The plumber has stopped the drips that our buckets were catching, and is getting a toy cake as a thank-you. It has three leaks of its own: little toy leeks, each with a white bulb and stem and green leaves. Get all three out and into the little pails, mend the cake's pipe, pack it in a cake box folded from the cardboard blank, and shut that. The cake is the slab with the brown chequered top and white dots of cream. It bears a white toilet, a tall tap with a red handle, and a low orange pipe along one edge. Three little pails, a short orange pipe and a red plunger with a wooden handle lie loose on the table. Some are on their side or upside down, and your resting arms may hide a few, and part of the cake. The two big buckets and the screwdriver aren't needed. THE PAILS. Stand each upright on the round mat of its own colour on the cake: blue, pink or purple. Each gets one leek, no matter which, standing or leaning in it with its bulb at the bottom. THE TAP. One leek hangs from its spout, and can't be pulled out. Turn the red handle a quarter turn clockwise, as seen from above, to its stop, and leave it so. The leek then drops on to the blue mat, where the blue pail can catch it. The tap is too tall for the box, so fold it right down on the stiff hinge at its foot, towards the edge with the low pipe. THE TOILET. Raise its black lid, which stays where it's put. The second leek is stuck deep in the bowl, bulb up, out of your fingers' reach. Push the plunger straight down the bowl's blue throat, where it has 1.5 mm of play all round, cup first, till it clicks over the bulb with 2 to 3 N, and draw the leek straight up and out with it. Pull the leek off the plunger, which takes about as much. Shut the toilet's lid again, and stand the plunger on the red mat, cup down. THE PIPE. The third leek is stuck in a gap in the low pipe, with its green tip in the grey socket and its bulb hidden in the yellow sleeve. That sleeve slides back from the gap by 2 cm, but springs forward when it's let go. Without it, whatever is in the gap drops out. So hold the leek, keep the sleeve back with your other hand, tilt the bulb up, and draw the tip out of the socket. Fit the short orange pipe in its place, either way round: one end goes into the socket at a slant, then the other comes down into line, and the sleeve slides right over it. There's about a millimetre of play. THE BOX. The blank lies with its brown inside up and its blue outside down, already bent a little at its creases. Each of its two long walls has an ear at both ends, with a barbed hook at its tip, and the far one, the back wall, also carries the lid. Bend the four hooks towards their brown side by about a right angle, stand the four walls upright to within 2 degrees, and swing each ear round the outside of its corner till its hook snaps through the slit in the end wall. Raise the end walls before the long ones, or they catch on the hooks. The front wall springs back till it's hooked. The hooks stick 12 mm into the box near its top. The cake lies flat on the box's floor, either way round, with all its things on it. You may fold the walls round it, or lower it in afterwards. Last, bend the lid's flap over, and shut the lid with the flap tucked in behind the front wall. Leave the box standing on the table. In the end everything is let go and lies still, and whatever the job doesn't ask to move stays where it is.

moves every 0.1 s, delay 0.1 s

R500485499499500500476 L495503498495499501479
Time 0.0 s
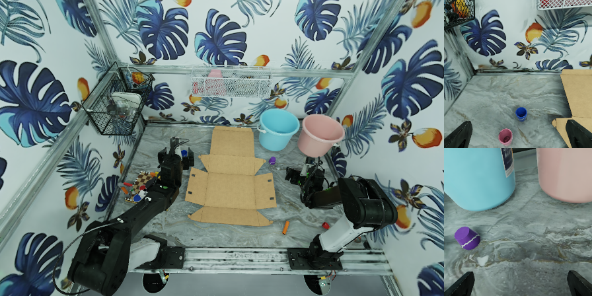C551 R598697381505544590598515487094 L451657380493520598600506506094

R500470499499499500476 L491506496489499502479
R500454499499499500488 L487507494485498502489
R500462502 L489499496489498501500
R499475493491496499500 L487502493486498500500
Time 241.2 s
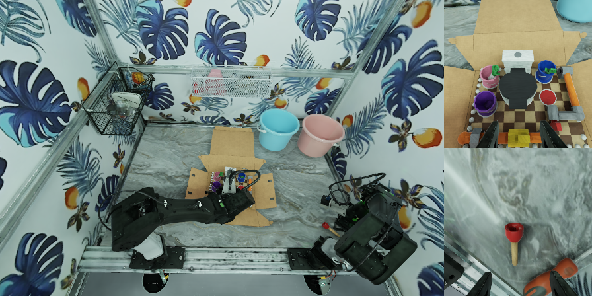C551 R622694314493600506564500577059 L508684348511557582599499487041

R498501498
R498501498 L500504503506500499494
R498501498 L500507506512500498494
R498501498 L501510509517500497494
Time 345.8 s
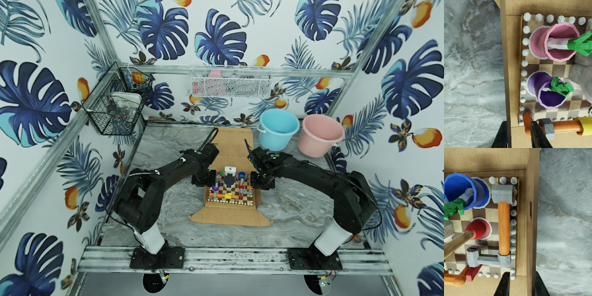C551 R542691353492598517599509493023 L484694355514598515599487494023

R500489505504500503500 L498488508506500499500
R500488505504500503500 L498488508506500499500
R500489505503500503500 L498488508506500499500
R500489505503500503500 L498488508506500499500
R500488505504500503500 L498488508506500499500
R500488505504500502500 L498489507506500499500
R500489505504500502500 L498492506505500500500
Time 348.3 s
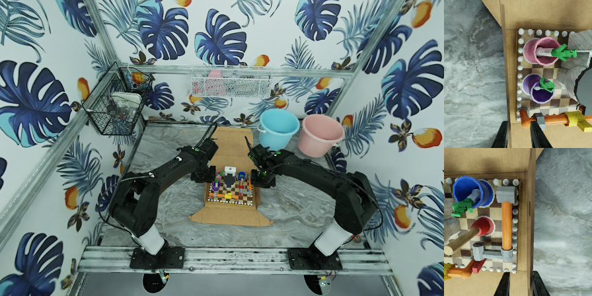C551 R541684354491598519599510494023 L485683359517596522598484492023

R493436484512482492500 L495434510498500495500
R496443478511480488500 L493454518495500490500
R501449479511481486500 L494477524493501486500
R506460485509485487500 L496504519490502488500
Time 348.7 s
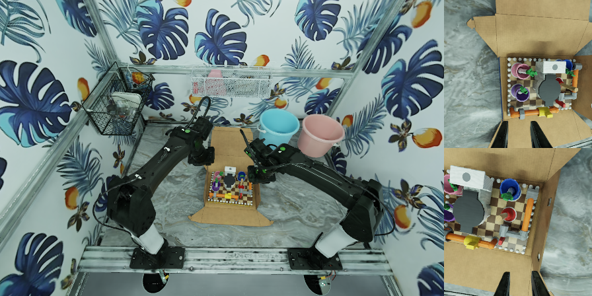C551 R535668349491596528599505515023 L483662368528591529596472493023

R507467486509486488508 L502518523489504486507
R506470486510486488508 L508516529492505483507
R505471488510487490500 L509510532496504482505
R503474488511485490500 L509508538498503480500
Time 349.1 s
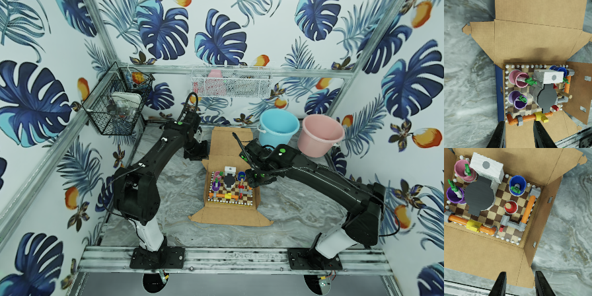C551 R533662343496595532595494530030 L481668376541589521591459496029

R503477489512485490500 L510508540499503478500
R502481490512486491500 L511506538500503479500
R502487490512486491500 L510508540499503479500
R503493489512485490500 L511508542499504478500
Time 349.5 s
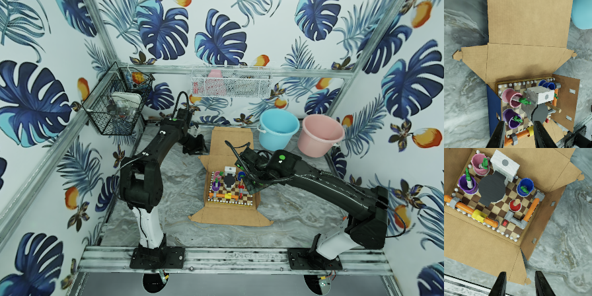C551 R531659339497592539589485542030 L481671386554581521584445497029

R502495491511487491500 L510506539500503479500
R499494492512486492500 L508508539499503478500
R498493493513486492500 L508508539499503477500
R498493494512487493500 L509506538500503478500
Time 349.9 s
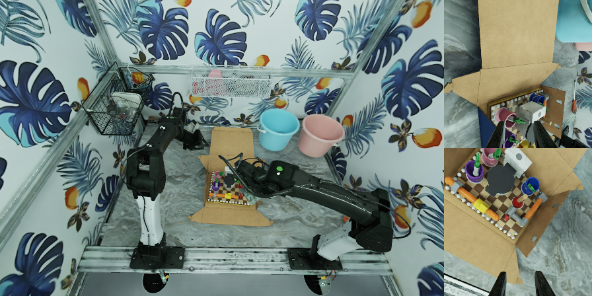C551 R529661333499589546578472556030 L481674400570568521570429496029

R497493494513486493500 L508509538499503478500
R497493494513485493500 L507510538498503477500
R498493494512486493500 L507509536498502478500
R497493494512487494500 L505520530497502480500
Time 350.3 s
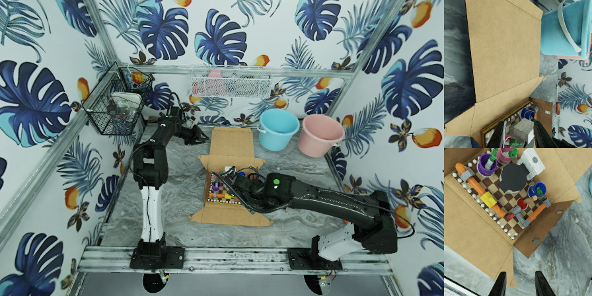C551 R527663329498585552567463564030 L482677411581555521558419494029

R497493495512488494500 L505528524496501482500
R496495494512487494500 L505534525497502483500
R498492498510491496500 L504527518497501487500
R498496498510491496500 L503530514498501489500
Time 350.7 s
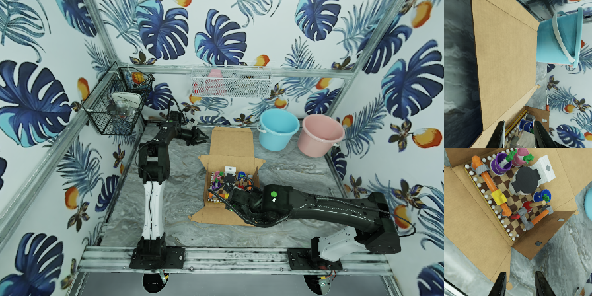C551 R525665325496582557554454570030 L482686419588544520545411495029

R498500497511490496500 L502532510499501491500
R497505494512488494500 L502541509499501492500
R497501497510490496500 L501543505497501493500
R494506497511489497500 L500535501495501495500
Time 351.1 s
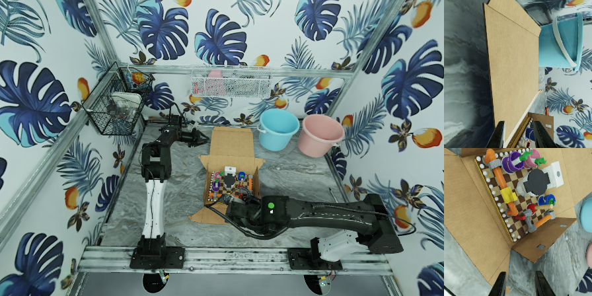C551 R524671321494578562540445573030 L483695423590537521540408493029

R492515495512487496500 L500520500496501496500
R493518493511487495500 L500510500497501496500
R490520494511487496500 L501507500498501496500
R488522496512488497500 L500508499497501496500
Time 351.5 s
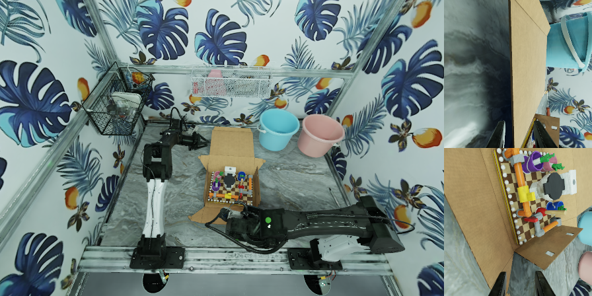C551 R523679317489574566527438574030 L483698423591537520539408493029

R488527496512488496500 L500508499497501497500
R489520498510491497500 L500509498496501497500
R488514500509492499500 L500509498496501497500
R488510500508493500500 L500509499496501497500
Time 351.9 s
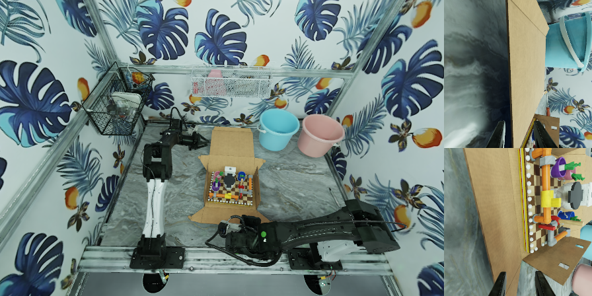C551 R521689314486571569514432572030 L483698423591536520539408493029

R491511499508493499500 L500509499496501497500
R493510499507494498500 L500509499496501497500
R494507501507496499500 L500509498496501497500
R494503502506497500500 L500510498496501497500
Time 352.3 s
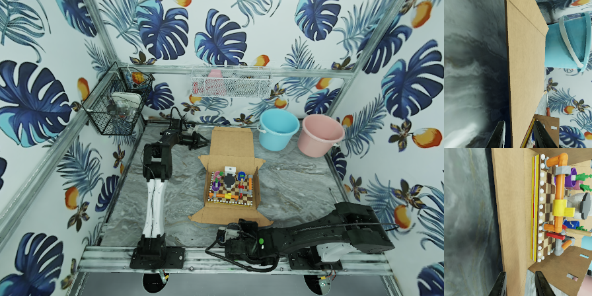C551 R519695312482569571507429570030 L483697424591536520538408492029

R495502502506497500500 L500510498496500497500
R497502502506497499500 L500508498497500498500
R497503502505497499500 L500508498497500498500
R498503502505498499500 L500508497497500498500
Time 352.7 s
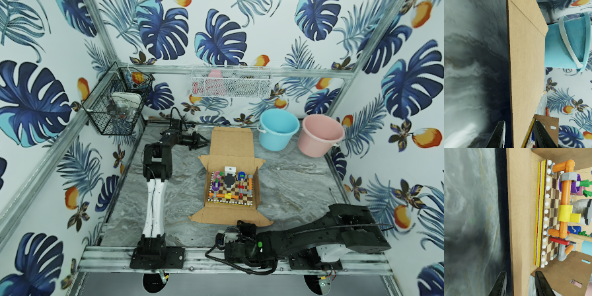C551 R518698312480567571504428569030 L483698424591535520538408493029

R498501502505498499500 L500508497496500498500
R498498503505499499500 L500508497496500498500
R499496503504500500500 L500507497497501498500
R500495504504500500500 L500507497497501498500
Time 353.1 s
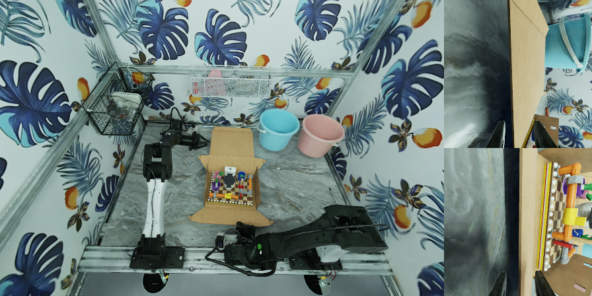C551 R518699311479567572503427569030 L483698424591535520537407493029

R500494504504500500500 L500507497497501498500
R501495504504500499500 L500508497497501498500
R501494504504501499500 L500508497497501499500
R501495504504501499500 L499508497497500499500
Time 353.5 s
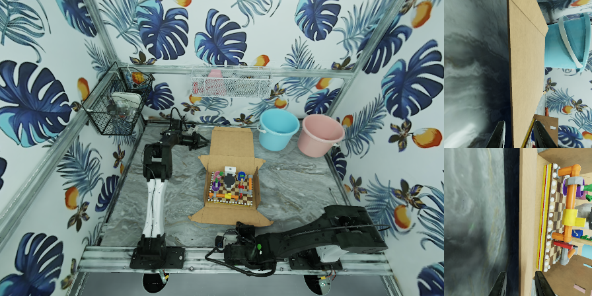C551 R518699311479566572503427568030 L483698424591535520537407494029

R501495504504501500500 L499508498497500499500
R501495504503501500500 L500508498497501499500
R501494503503501500500 L500508498497501499500
R501494503503501500500 L499507498497500499500
R501494503503501500500 L499508498
R501494504503501500500 L499508498
R501494503503501500500 L500508498
R501495503503501500500 L500508498
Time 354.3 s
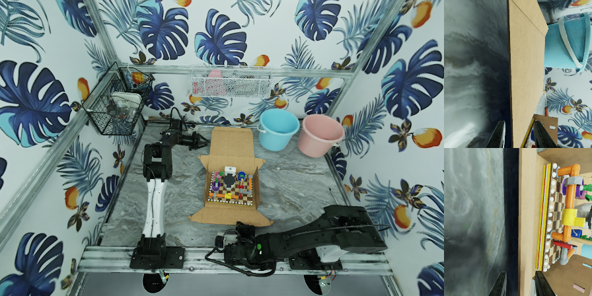C551 R518699311479566572503427568030 L483698424591535520537407494029

R501495503 L500508498
R501495503 L500508498
R501496503 L500508498
R501496503 L499508498
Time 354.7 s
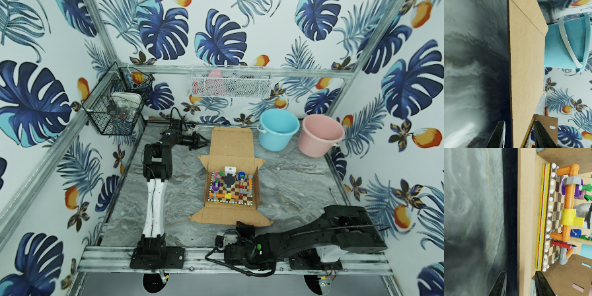C551 R518699311479565573503426567030 L483698424591535520537407494029

R501496502 L499508498
R501496502 L500508498
R501497502 L500508498
R500497502 L500508498
R500496502 L500508497
R500497502 L500508497
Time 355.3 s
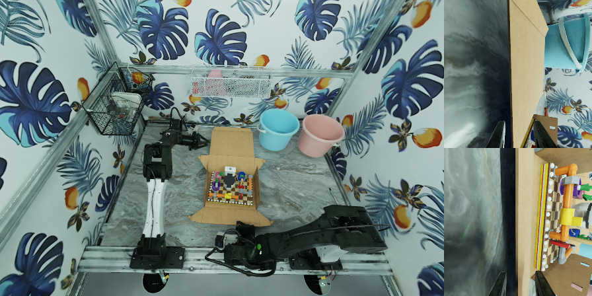C551 R518699312479565573503426567030 L483698424591535520537407494029

R500497502 L500507497
R501497502 L500505498
R500497502 L500504499
R500497502 L500504499
